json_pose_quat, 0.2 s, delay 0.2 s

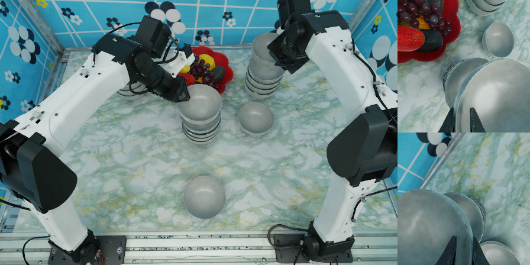R 504 -254 189, 50 -17 -85, -71 -64 -29, 17. L 381 40 182, 17 -49 -86, -57 -76 32, 16. Camera 4 -2 711, 45 0 -89, -1 -100 -1
{"right": {"position": [0.504, -0.254, 0.189], "rotation": [0.037, -0.864, 0.423, -0.271], "gripper": 0.017}, "left": {"position": [0.381, 0.040, 0.182], "rotation": [0.218, 0.924, -0.272, 0.156], "gripper": 0.016}}

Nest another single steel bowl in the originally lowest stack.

{"right": {"position": [0.502, -0.259, 0.184], "rotation": [0.027, -0.865, 0.425, -0.266], "gripper": 0.000}, "left": {"position": [0.393, 0.038, 0.183], "rotation": [0.208, 0.927, -0.260, 0.173], "gripper": 0.000}}
